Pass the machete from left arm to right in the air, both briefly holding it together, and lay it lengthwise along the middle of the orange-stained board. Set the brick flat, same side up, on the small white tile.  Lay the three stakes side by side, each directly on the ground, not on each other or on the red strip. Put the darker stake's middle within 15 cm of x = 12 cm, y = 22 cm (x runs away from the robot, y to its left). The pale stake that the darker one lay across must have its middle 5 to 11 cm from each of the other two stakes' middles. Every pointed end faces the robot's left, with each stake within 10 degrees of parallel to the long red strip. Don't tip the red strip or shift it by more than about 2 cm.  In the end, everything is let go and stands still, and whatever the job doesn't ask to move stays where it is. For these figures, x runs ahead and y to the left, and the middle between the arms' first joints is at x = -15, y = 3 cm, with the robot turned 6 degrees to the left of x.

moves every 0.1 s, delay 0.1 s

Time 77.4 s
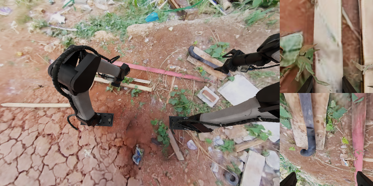C577 R633617329493589545456538419085 L444663312454588513522498598039

L490496491494500503490
L490496491494500503490
L490497491494500503490
L490496491494500503490
L490496491494500503490
L490496491494500503490
L490496491494500504490
L490496491494500504490
L491496491495500503490
L492497491495500503490
L492497490495500503490
L490501489495500503490
L489504488495500503490
L488508486495500503490
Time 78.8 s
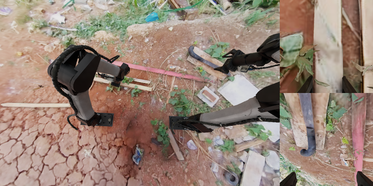C577 R633617329493589545456538419085 L444663312454588512522498598039

L487511484495501503490
L486513483494501504490
L486515484494501504490
L488513486494501504524
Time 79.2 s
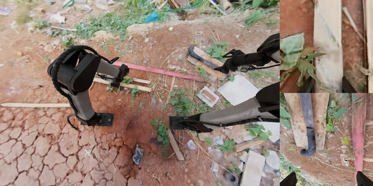C577 R633617329493589545456538419085 L443665311454588513522497598039

L489510486494500504524
L490508486493500503522
L489508485493500503500
L489508485493500503500
